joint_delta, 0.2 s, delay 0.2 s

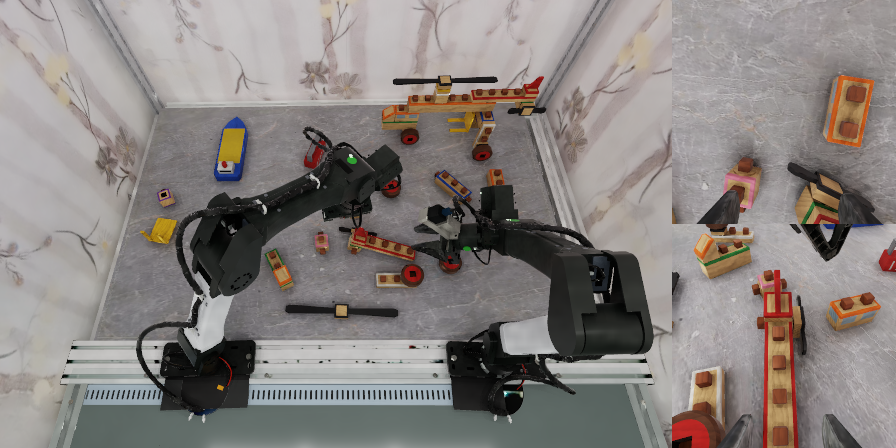R joints 4 82 32 -15 -58 -62, 251 -155 88, 19 85 -48, 98 -21 1, 42. L joints -52 119 103 -68 -21 -62, 321 22 112, 35 17 -92, 25 -97 -8, 57. Camera -127 9 879, 47 2 -88, 1 -100 -2

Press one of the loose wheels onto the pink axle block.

R500500500500500500501 L543601636502579603501
